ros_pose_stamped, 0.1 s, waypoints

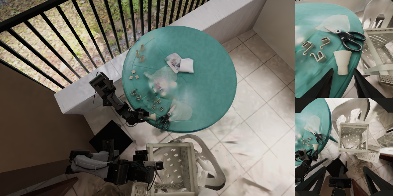R 275 -268 314, 44 3 -90, 3 -100 -2, 92. L 294 19 27, 83 -6 -55, -8 -100 -1, 50. Camera 279 -166 1180, 2 27 -96, 100 -7 0
right_pose: {position: {x: 0.2745, y: -0.2682, z: 0.3140}, orientation: {x: -0.974, y: -0.012, z: -0.228, w: 0.012}}
right_gripper: {position: 0.0920}
left_pose: {position: {x: 0.2942, y: 0.0186, z: 0.0269}, orientation: {x: 0.881, y: -0.037, z: 0.472, w: 0.015}}
left_gripper: {position: 0.0498}

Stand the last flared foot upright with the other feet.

right_pose: {position: {x: 0.2744, y: -0.2682, z: 0.3141}, orientation: {x: -0.973, y: -0.011, z: -0.228, w: 0.013}}
left_pose: {position: {x: 0.3010, y: 0.0200, z: 0.0160}, orientation: {x: 0.880, y: -0.039, z: 0.474, w: 0.015}}
left_gripper: {position: 0.0499}
